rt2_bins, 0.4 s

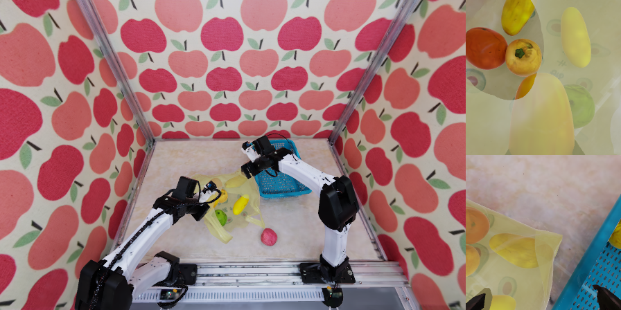R 420 -26 151, 41 36 -84, 62 -78 -3, 93. L 234 173 133, 37 -40 -84, -73 -68 0, 39. Camera -115 58 891, 64 0 -77, -1 -100 -1

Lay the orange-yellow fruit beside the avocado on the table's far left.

0 81 176 126 121 136 105 1 201 177 118 128 130 183 255
